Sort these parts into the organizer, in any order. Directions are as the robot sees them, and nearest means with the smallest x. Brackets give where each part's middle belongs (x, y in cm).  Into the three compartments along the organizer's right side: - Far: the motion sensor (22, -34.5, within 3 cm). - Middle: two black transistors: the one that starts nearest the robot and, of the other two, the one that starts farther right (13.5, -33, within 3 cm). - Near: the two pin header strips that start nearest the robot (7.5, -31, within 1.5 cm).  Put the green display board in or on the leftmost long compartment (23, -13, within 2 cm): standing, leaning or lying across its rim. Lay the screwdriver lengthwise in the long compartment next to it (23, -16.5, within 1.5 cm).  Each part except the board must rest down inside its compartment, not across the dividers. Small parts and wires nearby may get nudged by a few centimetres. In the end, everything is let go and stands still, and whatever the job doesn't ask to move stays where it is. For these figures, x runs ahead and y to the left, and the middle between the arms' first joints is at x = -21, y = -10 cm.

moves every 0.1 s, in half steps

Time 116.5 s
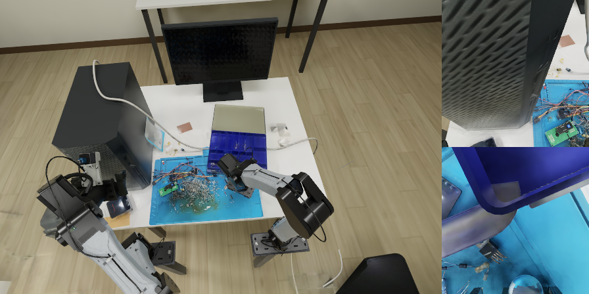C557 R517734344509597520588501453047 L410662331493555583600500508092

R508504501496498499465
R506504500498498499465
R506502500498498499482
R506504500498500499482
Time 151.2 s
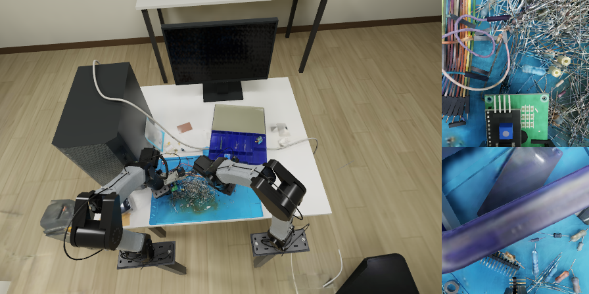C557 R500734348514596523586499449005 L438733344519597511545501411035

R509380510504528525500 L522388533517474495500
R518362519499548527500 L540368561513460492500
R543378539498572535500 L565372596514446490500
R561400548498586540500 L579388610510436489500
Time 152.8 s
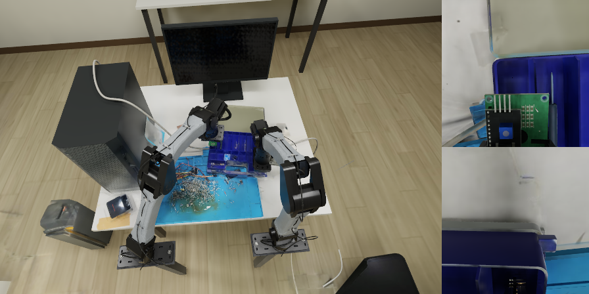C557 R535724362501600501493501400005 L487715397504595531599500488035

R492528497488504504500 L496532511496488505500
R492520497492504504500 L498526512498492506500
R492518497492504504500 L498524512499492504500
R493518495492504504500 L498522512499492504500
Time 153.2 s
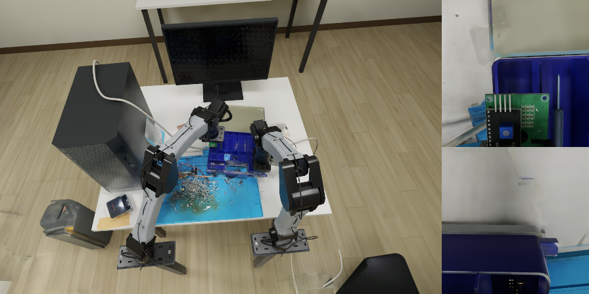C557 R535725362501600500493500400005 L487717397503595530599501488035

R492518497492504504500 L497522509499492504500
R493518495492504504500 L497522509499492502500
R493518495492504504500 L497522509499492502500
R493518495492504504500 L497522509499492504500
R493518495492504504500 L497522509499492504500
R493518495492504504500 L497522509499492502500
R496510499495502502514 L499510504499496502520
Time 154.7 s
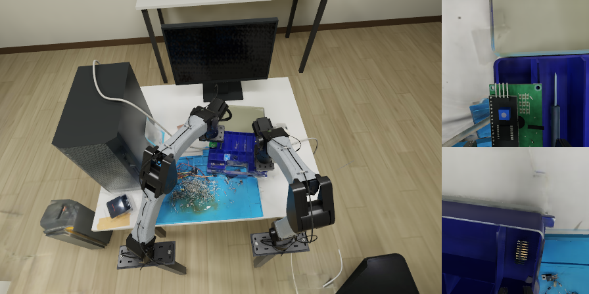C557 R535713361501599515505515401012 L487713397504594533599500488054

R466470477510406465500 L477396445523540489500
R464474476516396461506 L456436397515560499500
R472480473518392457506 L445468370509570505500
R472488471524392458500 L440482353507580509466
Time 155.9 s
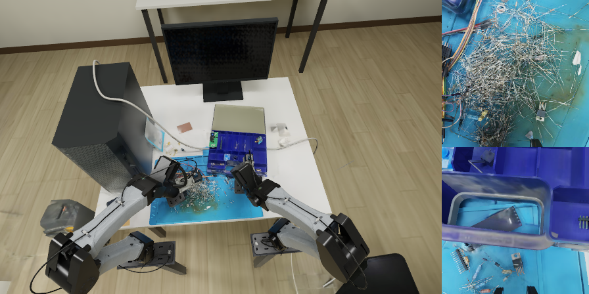C557 R518723350490581558599509504018 L460716332531592525539512409021

R488556498490476481500 L488576451496532501500
R490532498491486490500 L501560479489520500500
R491514497495492496500 L505552491484510503500
R491502497497494501500 L507530498489504500500
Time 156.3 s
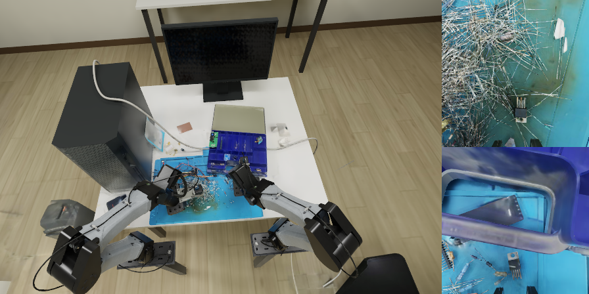C557 R517728350492583555599502511018 L459727328530594516528507404021

R492500497 L504510499494500498500
R492500499 L504496499
R491500497 L504494499
R491500497 L504496499
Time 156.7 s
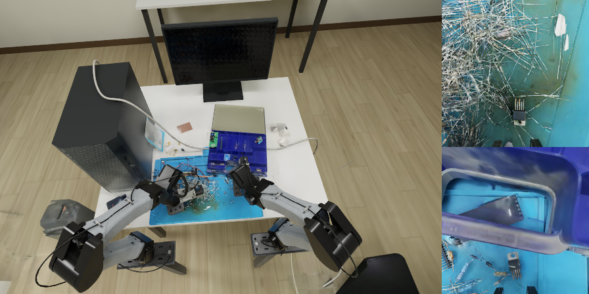C557 R517728350492583555599502511018 L459728328530594515528506404021

R491500497 L504494499
R492500497 L504494499
R491500497 L504494499
R491500497 L504494501
R491500497 L504494499
R492500497 L504496501
R492500497 L504496501
R492500497 L504496501
R492498497 L504496501
R492500497 L504496501
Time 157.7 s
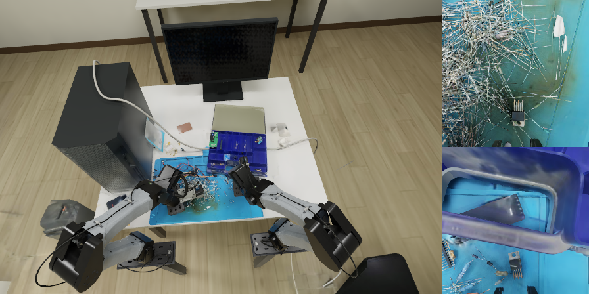C557 R517728349492584554599502511018 L459728327530594515528506404021

R494498500 L504496501
R494498500 L502496501
R494498500 L501496503
R494498500 L501496503
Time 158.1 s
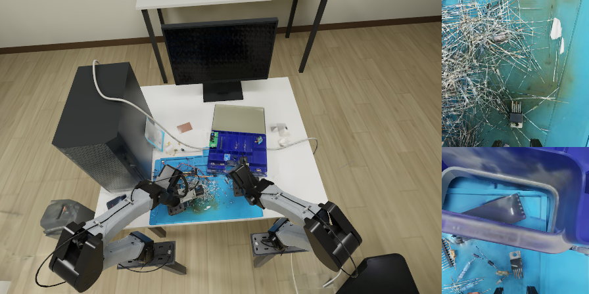C557 R517728349492584554599502512018 L460728327531594514528505404021

R494498500 L499496502
R496498501 L499496504
R496498501 L499496504
R496498501 L499496504
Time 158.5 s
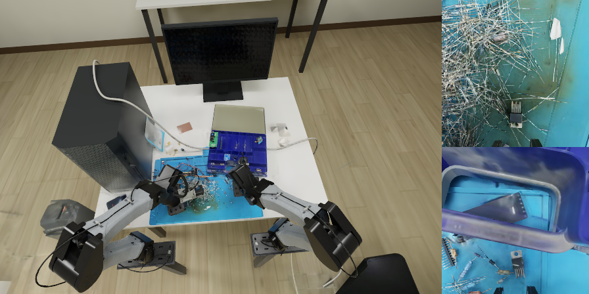C557 R517729349491584554599503512018 L460728327531594514528505404020

R497498501 L499496504
R497498501 L499496504
R497498501 L499496502
L501496503
L501496503
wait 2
R500510511500502500500 L507508505498498499500
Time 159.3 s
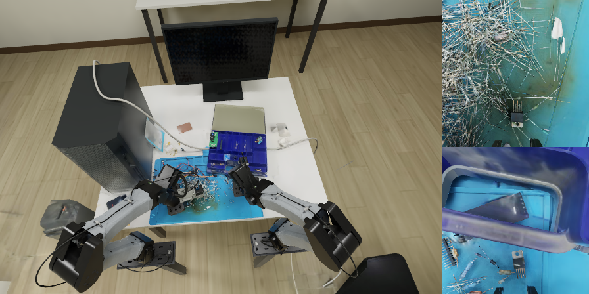C557 R516729350490584554599503512018 L459728327531594514528505404020

R503522522499502497500 L512520507494496500500
R504534518496502494500 L513530505490496503500
R506536513495502492500 L511536498487496506500
R505532510495500492500 L510532497488498504500
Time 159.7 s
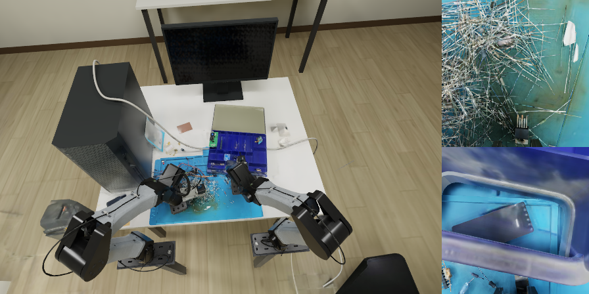C557 R515733353492584553599502512018 L461732329530595511530501405020

R507532511495500492500 L510532497490498505500
R508522507496502494500 L507520498492500504500
R511518498494500494500 L506510496
R511514493494500494488 L504508495495500502487
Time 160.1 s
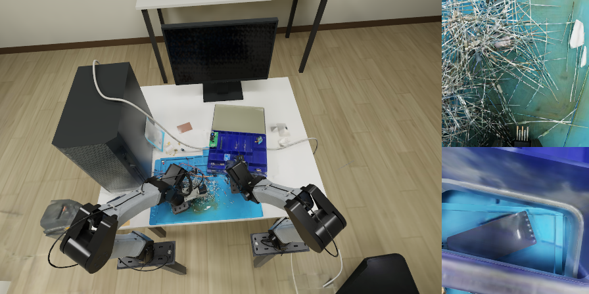C557 R515735355492584553599501513014 L461735329529595508530499405016

R511514493493502495488 L504508495495500502487
R513514492493502495500 L501508498497500503495
R513514492493502495500 L501506498
R513514492493502495500 L501506498
R513514492494502494500 L501506498
R513514492494502494500 L501506498
R513514492493502495500 L501506498
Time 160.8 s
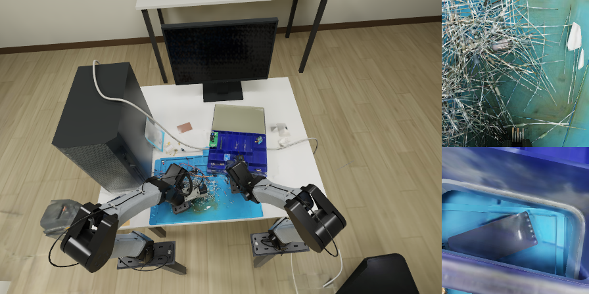C557 R515735355492584553599501513010 L462735329529595508530498405009

R513514492494502494500 L501506496
R513514492494502494500 L501506496
R509498486497500497500 L499502497501500504500
R506480483502500501500 L496496499503498503500
R506442489508500507500 L496492499
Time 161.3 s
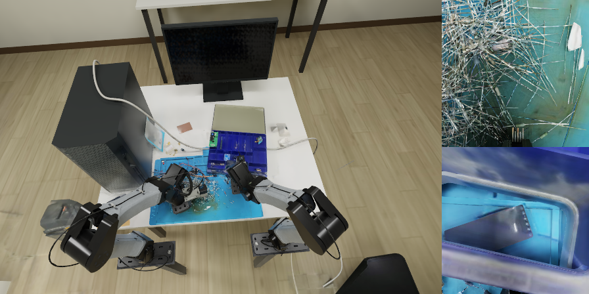C557 R516733353493585553599500513010 L462735329529595508530498405009

R508410501514502514500 L494486498506500502500
R512380526513502511500 L494482498508500501500
R516358550512502509500 L496478501508500501500
R536372589511500504500 L496476499508500501500
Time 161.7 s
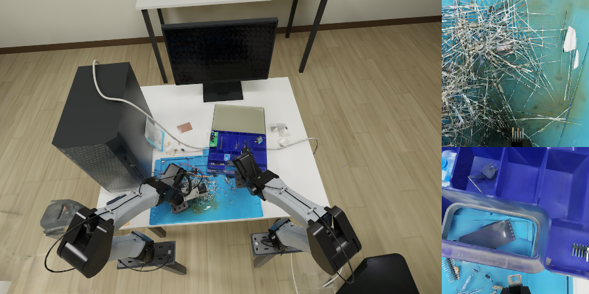C557 R520717357492583556599503510009 L461732329530595510531500405009

R555400611510496502500 L498474499508500501500
R567450620504492495500 L501466504511500498500
R567484616498486493500 L502464507511500498500
R547510594498484495500 L503460510513500498500
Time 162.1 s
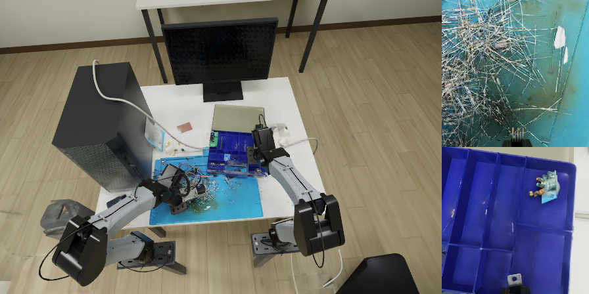C557 R532710374495582557600502506009 L461729328532594512530502405009

R529518572499484497500 L507458511514500497500
R508530541494488498500 L515452518514500497500
R502536524490492498500 L520450520511500498500
R496538516489494500500 L525448524511500500500
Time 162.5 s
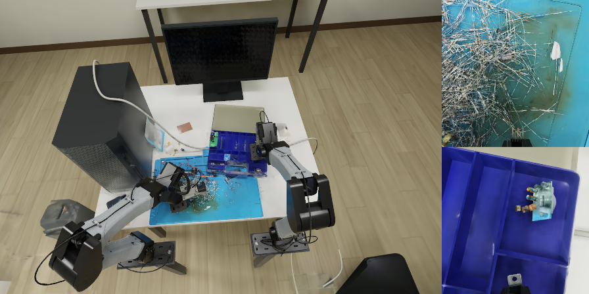C557 R536718382494585552599500511009 L463724329534593516529506405009

R499536515489498500500 L525448524508500501500
R499532515491498501500 L525452524508500501500
R499530515492500499500 L523456523508500503500
R498512516 L528462523506500502500
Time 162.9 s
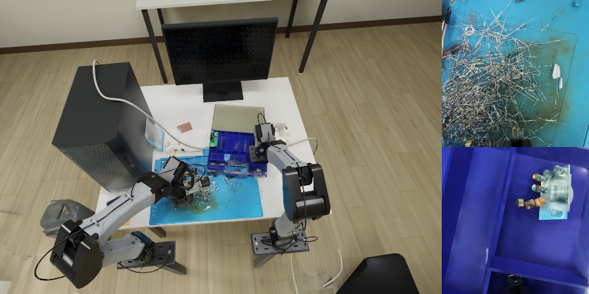C557 R535725383495589546599500512009 L468716332535592518527509404009

R500508511 L533464527506500502500
R501504504497500501509 L537466528506498502500
R501502503496500501509 L537468528506498502500
R500486500502500501506 L536468530506498502500
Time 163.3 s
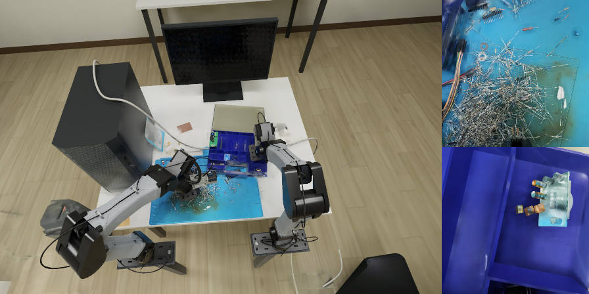C557 R535725383495589546599500512017 L474712336536591519526510404009

R498470495508498503500 L536468530506498502500
R498432493519498505500 L540472529506498502500
R498396493530498506500 L542478530508498501500
R527396472514512503500 L542482530508500501500
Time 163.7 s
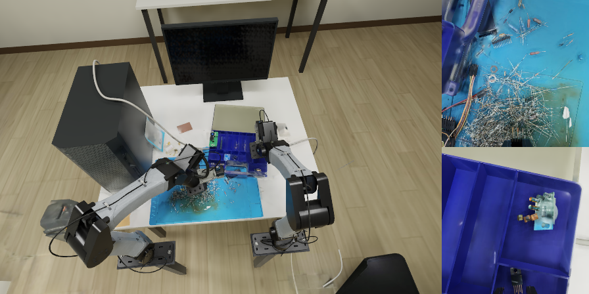C557 R536716382493585553599500512017 L481709340536591520525511404009

R559416449494522500500 L543482535508500501500
R595440437474538501500 L555478543511500500500
R617442436467550503500 L565478549511500500500
R625448430460554505500 L585480558513502498500
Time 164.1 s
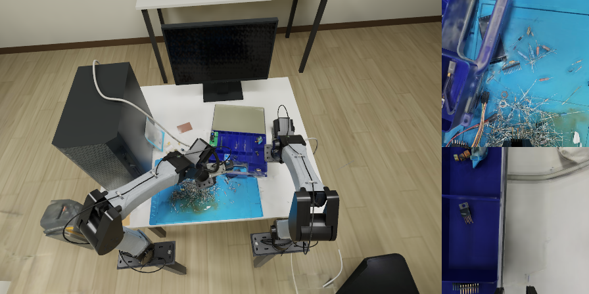C557 R551709367502595532600500493017 L490708346537591521523514404009

R626456429459554508500 L597482567513502498500
R617468434460550511522 L615486576514502497500
R608478437461546514522 L624490581516502497500
R578482456473532511510 L631494586516504497500
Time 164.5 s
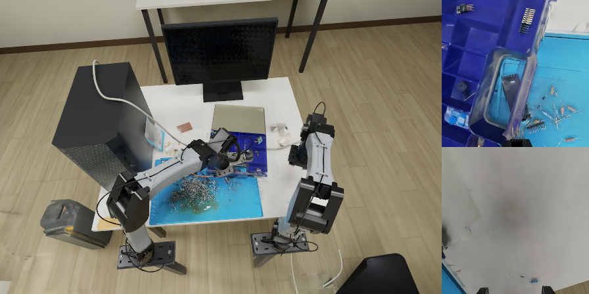C557 R572705354502600504593499463039 L509707358539589525519518404009

R554484473482520508500 L631496586516504497500
R527486489492508505500 L628502582516502497500
R513488498 L621510576513502500500
R503490503 L596524558510502502500
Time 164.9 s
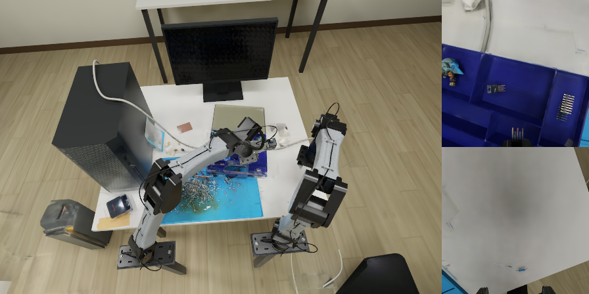C557 R577704351500600498590499457039 L529708371542586528517523404009

R501490503 L573534545508500503500
R501490503 L537544526502498507500
R501490503 L520546516499498508500
R501490503 L509552505498498510500
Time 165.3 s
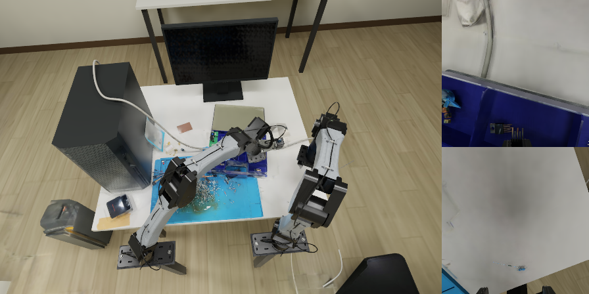C557 R577704351500600498590499457039 L538716376541587528516523404009

R503494503 L506554502497498509500
L504556501497496509500
L504556501497496509500
L506552502497496509500
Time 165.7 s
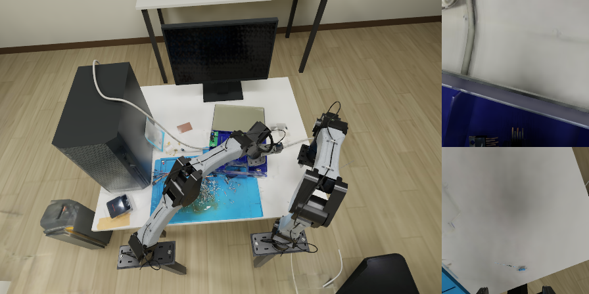C557 R577703351500600498590500457039 L538724376538589525515521403009

L506548502497496508500
L499542502499496508500
L496538501499496508500
L496538501499496508500
L496538501499496508500
L494538500498496510500
L494538500497496509500
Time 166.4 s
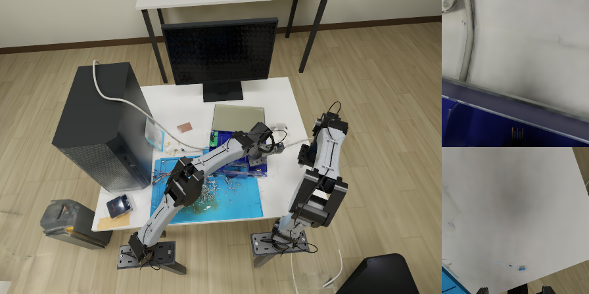C557 R577703351499600498590500457039 L539725377538589525515521403009

L494536498497496508500
L493536495497498509500
L491536495497498509500
L491536495497498509500
L491536495497498509500
L491536495497498509500
L491536495497498509500
L491536495497498509500
L496518499499500504509
